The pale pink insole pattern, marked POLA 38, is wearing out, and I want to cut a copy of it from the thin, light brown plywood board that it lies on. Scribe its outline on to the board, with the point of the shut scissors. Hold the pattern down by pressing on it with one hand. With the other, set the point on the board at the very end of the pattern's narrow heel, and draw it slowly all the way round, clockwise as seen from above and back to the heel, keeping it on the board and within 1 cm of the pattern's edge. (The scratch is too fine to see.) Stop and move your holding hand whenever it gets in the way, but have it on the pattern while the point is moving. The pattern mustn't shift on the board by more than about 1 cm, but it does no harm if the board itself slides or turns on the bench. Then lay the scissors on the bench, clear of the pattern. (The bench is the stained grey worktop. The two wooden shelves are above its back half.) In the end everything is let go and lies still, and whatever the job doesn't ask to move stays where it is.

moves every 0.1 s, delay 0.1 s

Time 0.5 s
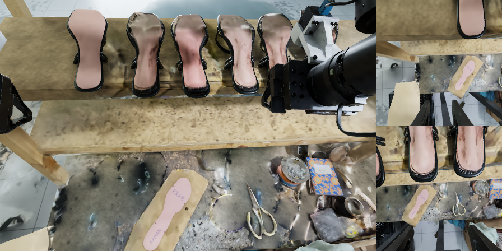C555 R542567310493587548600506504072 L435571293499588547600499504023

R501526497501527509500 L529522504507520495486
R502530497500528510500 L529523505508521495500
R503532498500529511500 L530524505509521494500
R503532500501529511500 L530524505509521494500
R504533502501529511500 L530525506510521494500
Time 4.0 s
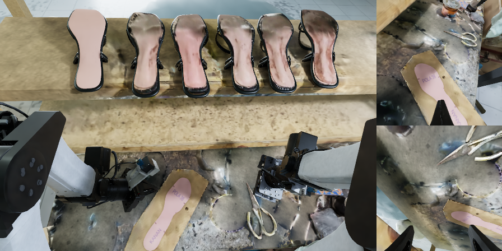C555 R565657306493594533470529409072 L482660297576560523541482411000

R507528498499516509500 L519519501506510492500
R507531496498518509500 L520523497504511491500
R507531497498519509500 L522524497505511491500
R505528497498516508500 L519520499504510491500
R506530496497518509500 L520524494503510492500
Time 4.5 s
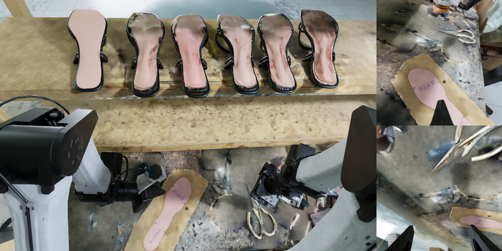C555 R568670304490594532448522417072 L488672298582555517530485406000

R508531499498519510500 L521525494503511491500
R508527499498516509500 L518521495503509492500
R507529497498517509500 L519523491502509492500
R506527498498516508500 L518520491502509492500
R505529497498516508500 L518522493502509491500
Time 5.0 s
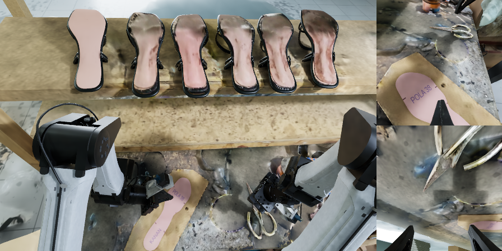C555 R571682301487594531430514429072 L495683297585551511520487403000

R503521496498512507500 L513514492500507493500
R502517496498510506500 L511510490500506493500
R502515497498509506500 L510508491499505493500
R501517495497509506500 L510511491499506494500
R499516493497508506500 L510510489498505494500
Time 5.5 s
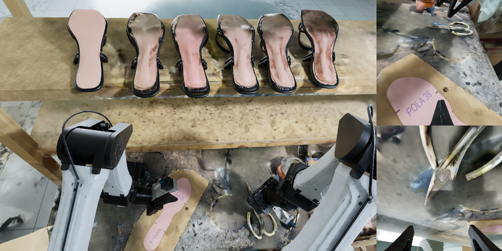C555 R573690301486593533421509440072 L499690298588548507513490401000

R498514492497507505500 L509508488498505494500
R498513492497506505500 L508507488498504494500
R498513492497506505500 L507507489498504495500
R498513493497506505500 L507506489498504495500
R497512492496505505500 L506505490497504495500
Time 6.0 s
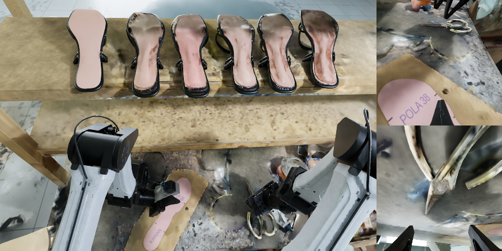C555 R574694300485593533416506446072 L501695297588546505510492401000

R496509493497503504500 L505503490497504495500
R496506492497502504500 L504501489497503495500
R495505492497502504500 L503500487496503496500
R495505491496502503500 L503500486495503496500
R495505491496501503500 L503501486495503496500
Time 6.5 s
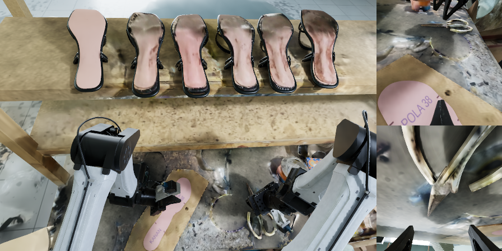C555 R574695300485593534415505448072 L501695298589545505508494401000

R495505491496501503500 L503501488495502496500
R495505492497501503500 L502500492496501498500
R495504493497501503500 L501499496
R497502495
R498500497
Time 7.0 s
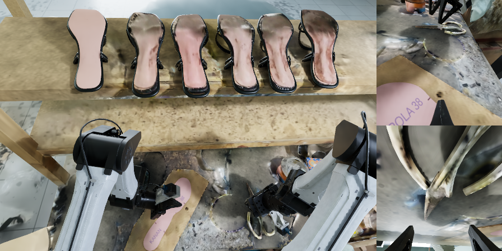C555 R573697298483593531414502449072 L502695295591543501506489401000

hold
hold
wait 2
R500502501 L500499502
R499505502500499499500 L500499502
R498508502 L500499502
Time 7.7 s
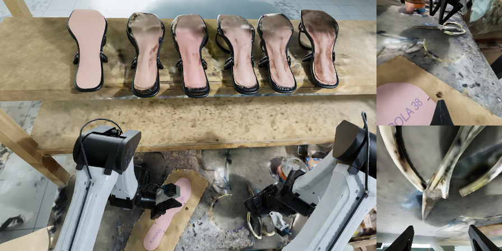C555 R572697298482593531414501449072 L502695295591542501506489401000

R497510503500498499500 L500499502
R498510503 L500499502
R498508505 L500500502
R499507506502498498500 L500500502
R499508506502498498500 L500500502
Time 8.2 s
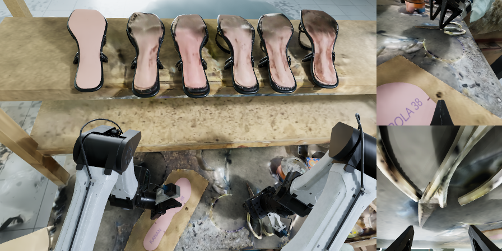C555 R572700297482594530414499449072 L502695295591542501506489401000

R500509506502498499500
R499510506501498499500
R499507506501497499500
R499507504501497499500
R498508503
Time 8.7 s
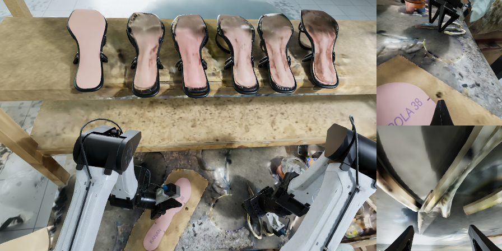C555 R572703299482594530414500448072 L502695295591542501506489401000

R498507502
R498508502
R498508503502498498500
R499507504502498498500
R500500500500500500500
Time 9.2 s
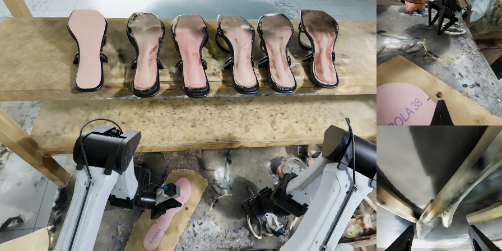C555 R572706299481593530414500448072 L502695295591542501506489401000

R500500500500500500500
hold
hold
R498500500500499500460
R498500500500499500460
R499500500500499500460
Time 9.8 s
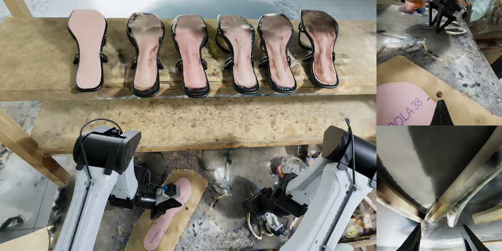C555 R572706299482593531414500448043 L502696295590543501506489401000

R499500499500500500467
R499500499500500500476
R500501499499499499479
R500501499499499499479
R500501499499500499479
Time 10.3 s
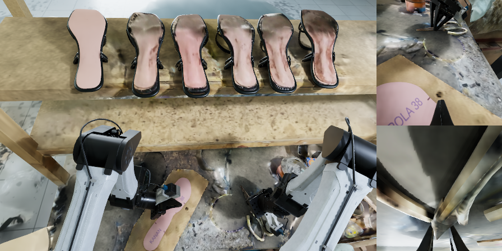C555 R572706299481593531414500448022 L502696295590543501506489401000

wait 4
R499497501502497499490
R498494503505494498490
R496488506509490497490
R496483511514486495490
R494475513518482493490
R494466519522480492490
R494459524526478492490
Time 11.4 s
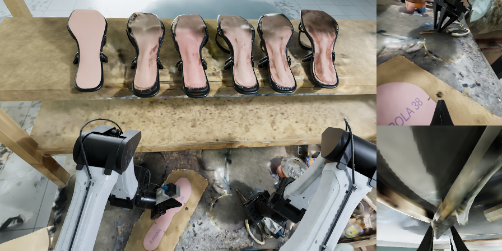C555 R567704296479592533421504438022 L502695295590543501506489401000

R494456526528477491490
R493457525529476491490
R490458522528476491490
R489459521528475491490
R489459522529475491490
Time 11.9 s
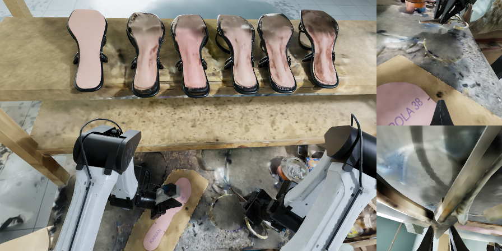C555 R561693298474585546440523423022 L502695295590543501506489401000

R495467523524481493490
R501475522519488494490
R505481521515493496490
R506483519512495496490
R506484518511497497490
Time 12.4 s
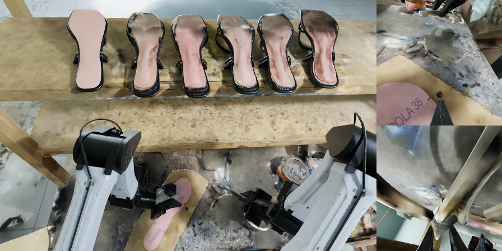C555 R558687300469579553454536419022 L502695295590543501506489401000

R506485517510497497490
R506487515509498498490
R504492510506499499490
R502496505503500500490
hold
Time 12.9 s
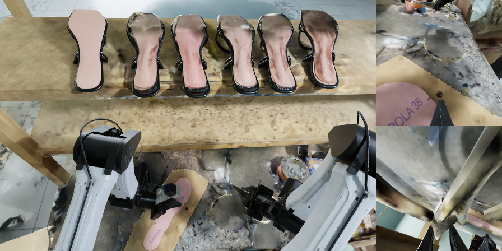C555 R559684304469575559458544421022 L502695295590543501506489401000

hold
R494493499505494498490 L500498499499502497500
R488486499511488496490 L500497498499503494500
R483481499516483495490 L500495499497505490500
R482480501518480495490 L501492499496506485500
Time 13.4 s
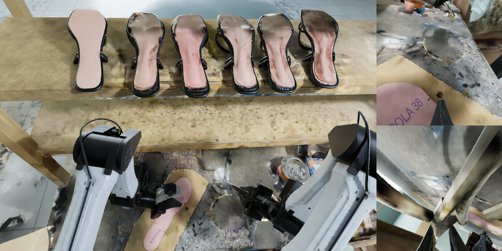C555 R557681304466572561463549421022 L503695295591542499505489401000

R482481503520479494490 L498496495491506485500
R481481504522478494490 L495502488486506486500
R482483503521480494490 L495510494489505491500
R482486501520481495490 L497512504494503495500
R483490500516484496490 L498510510499501497500
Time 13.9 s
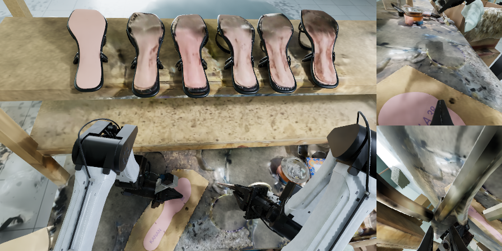C555 R551674306455560567485568428022 L503694302595531492496488401000

R480493497517483496490 L499513513501500500500
R476494494518481496490 L500519512501499503500
R473495492519479497490 L500523504499499505500
R472494492521478496490 L501525497497499506500
R473494492522478496490 L498528491495499507500
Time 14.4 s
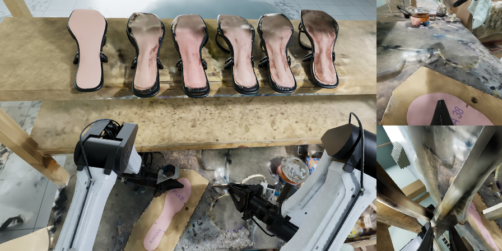C555 R544670306445549568503582443022 L504695312594533494496495400000

R473494491523479496490 L496531487495499508500
R473494490524479496490 L493534483494499510500
R472494489524479496490 L491536480493499510500
R471494488525479496490 L490539476492499512500
R472494488525479496490 L488541473491499513500
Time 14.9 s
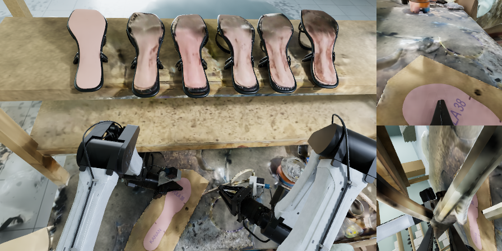C555 R535667304432536563519593468022 L503701311591542494497493400000

R472495486525479496490 L486542472491499514500
R472495485526480497490 L484545470491499516500
R471496483526480497490 L485544470491499515500
R471497480525480498490 L485543470491499515500
R472495481526480498490 L485543470491499515500
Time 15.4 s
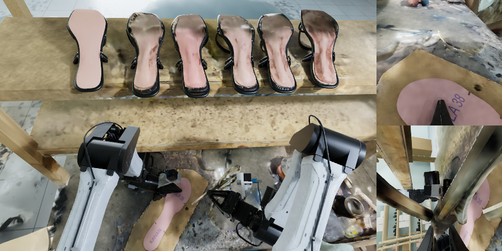C555 R524666300419525554530595500022 L502703310589544494497493400000

R473495481526481498490 L485543470491499515500
R472497479525481498490 L485543470491499515500
R472498477525481499490 L485543470491499515500
R474498478525481499490 L485543470491499515500
R475498478525481499490 L485543470491499515500
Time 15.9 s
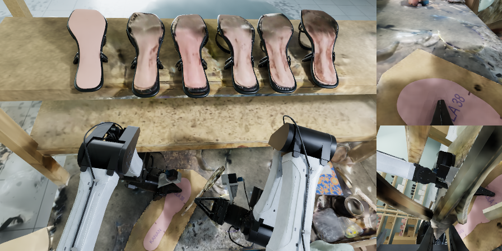C555 R513664294409517539531588535022 L502703310589545494497493400000

R475498478524482499490 L485543470491499515500
R475500475523482500490 L485543470491499515500
R475502474522482500490 L485543470491499515500
R476502476523482500490 L485543470491499515500
R477503476523482500490 L485543470491499515500
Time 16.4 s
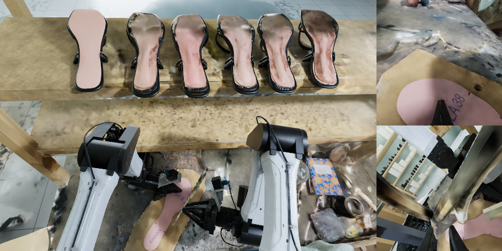C555 R503663287403513521524572566022 L502703310589545494497493400000

R477504475523482500490 L485543470491499515500
R478506474522482501490 L485543470491499515500
R479508474522482501490 L485543470491499515500
R480510474521482500490 L485543470491499515500
R480511473521483500490 L485543470491499515500
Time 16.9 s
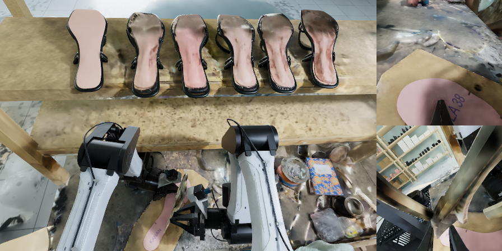C555 R492665278401512500505543590022 L502703310589545494497493400000

R481514472519483499490 L485543470491499515500
R481517473520484499490 L485543470491499515500
R482520474520484498490 L485543470491499515500
R483523474519485497490 L485543470491499515500
R484523475517486497490 L485543470491499515500
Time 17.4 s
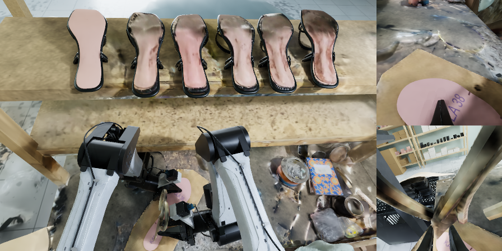C555 R483668268403515480482514597022 L502703310589545494497493400000

R487524476514488497490 L485543470491499515500
R491523478511490497490 L485543470491499515500
R494521481508492497490 L485543470491499515500
R496518485506494497490 L485543470491499515500
R498517485503495496490 L485543470491499515500
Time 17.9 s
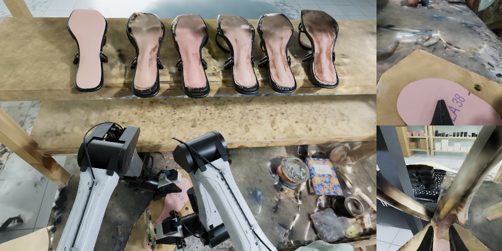C555 R477673263407521470468493594022 L502703310589545494497493400000

R500517485501496496490 L485543470491499515500
R500517484500496496490 L485543470491499515500
R500517485500496496490 L485543470491499515500
R500516484499496496490 L485543470491499515500
R502514486498497496490 L485543470491499515500
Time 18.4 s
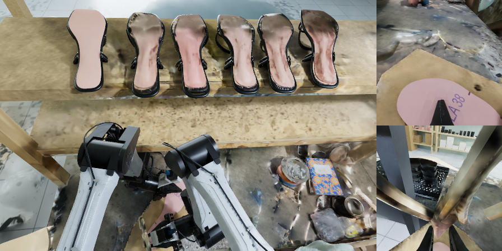C555 R475676260409524467463486592022 L502703310589545494497493400000

R504512488496499496490 L485543470491499515500
R506511489495500496490 L485543470491499515500
R506510489494500496490 L485543470491499515500
R506510489494500496490 L485543470491499515500
R505509490494500496490 L485543470491499515500
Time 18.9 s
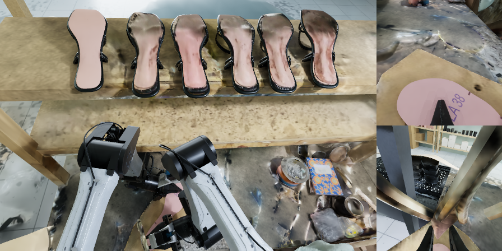C555 R475677259409525466461485591022 L502703310589545494497493400000

R505508491495500497490 L485543470491499515500
R503505494497500498490 L485543470491499515500
R501502497 L485543470491499515500
L485543470491499515500
L485543470491499515500
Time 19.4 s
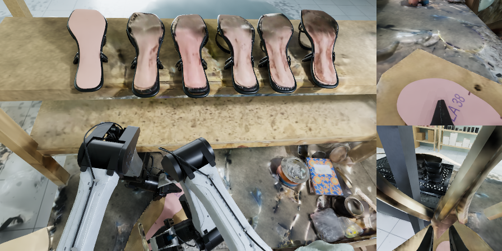C555 R476679257410526465461489591022 L502703310589545494497493400000

L485543470491499515500
L485543470491499515500
R499501498500499499490 L485543470491499515500
R499502495501498498490 L485543470491499515500
R499502495 L485543470491499515500
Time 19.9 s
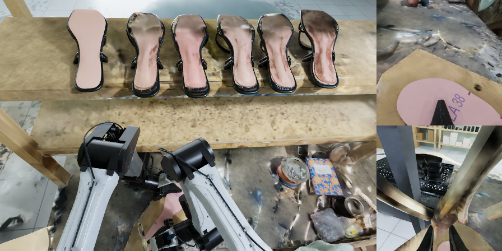C555 R475679257410526464460490591022 L502703310589545494497493400000

R499503496501499497490 L485543470491499515500
R499504497502500497490 L485543470491499515500
R500506500503501496490 L485543470491499515500
R500506503504502496490 L485543470491499515500
R501505504503502496490 L485543470491499515500
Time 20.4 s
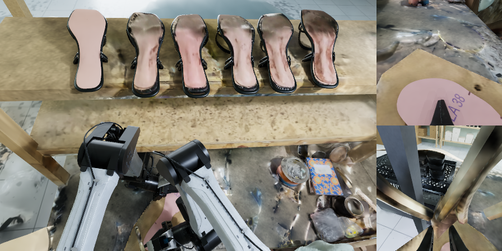C555 R475682256412531464459490591022 L502703310589545494497493400000

R501505504503503496490 L485543470491499515500
R501505505503503496490 L485543470491499515500
R501504504503502497490 L485543470491499515500
R501504505503503497490 L485543470491499515500
R502505505503503496490 L485543470491499515500
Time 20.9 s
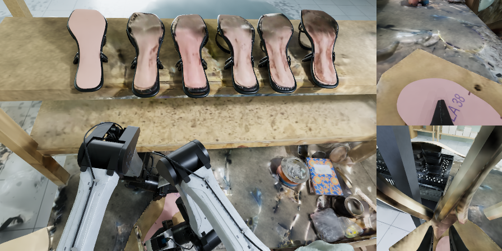C555 R475684257412536468462489592022 L502703310589545494497493400000

R501503505503502497490 L485542470491499514500
R502505506503503496490 L485543470491499515500
R502507508504504495490 L485543470491499515500
R502507508504504495490 L485543470491499515500
R503509510505505494490 L485543470491499515500
R503511512506506492490 L485542470491499514500
R503511512506506492490 L485543470491499515500
R500500500500500500490 L485543470491499515500
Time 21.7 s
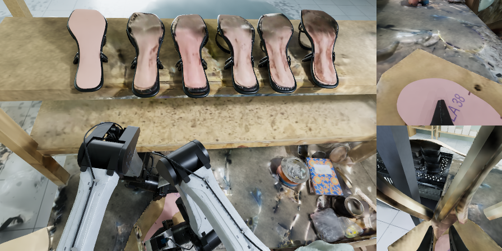C555 R475684257412537469462489592022 L502703310589545494497493400000

L485543470491499515500
L485543470491499515500
L485543470491499515500
R497501501501499500490 L485543470491499515500
R494501501502498501490 L485542470491499515500
R494501501502498501490 L485543470491499515500
R493499502503498502490 L485543470491499515500
R494498504503498503490 L485543470491499515500
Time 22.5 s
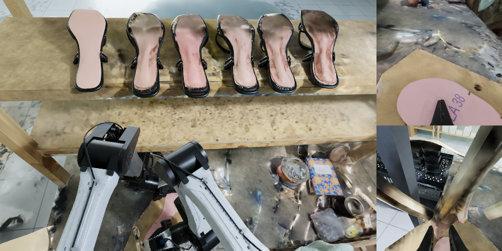C555 R473684257413536468461487591022 L502703310589545494497493400000

R493496506504498504490 L485543470491499515500
R494496505503498504490 L485543470491499515500
R495496506503499504490 L485543470491499515500
R495495508504499504490 L485543470491499515500
R495495508504499504490 L485543470491499515500
